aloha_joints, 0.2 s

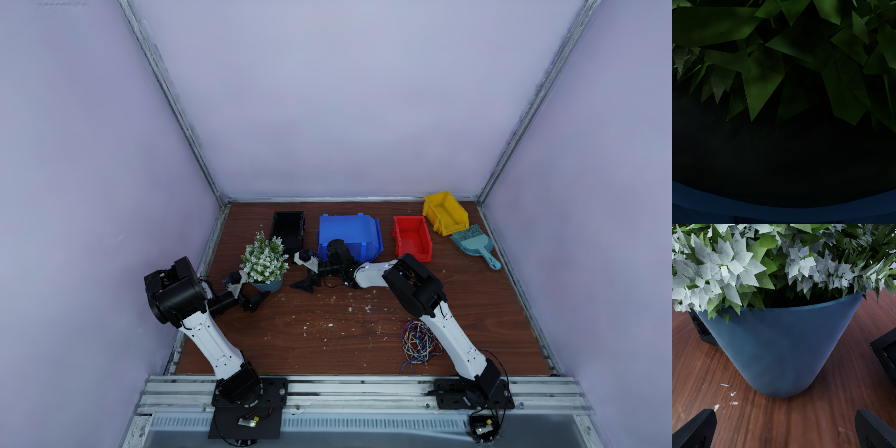R joints 46 145 92 34 -46 -12, 344 217 53, -4 97 -23, 100 4 -2, 90. L joints 37 119 44 -16 82 90, 316 332 36, 60 -79 -14, -80 -60 0, 89. Camera -124 56 881, 64 2 -77, 1 -100 -1
[0.641, 2.074, 0.775, -0.279, 1.430, 1.575, 0.98, 0.796, 2.526, 1.609, 0.591, -0.801, -0.215, 0.99]

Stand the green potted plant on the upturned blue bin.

[0.641, 2.074, 0.775, -0.279, 1.430, 1.575, 0.98, 0.831, 2.617, 1.694, 0.673, -0.778, -0.158, 1.00]
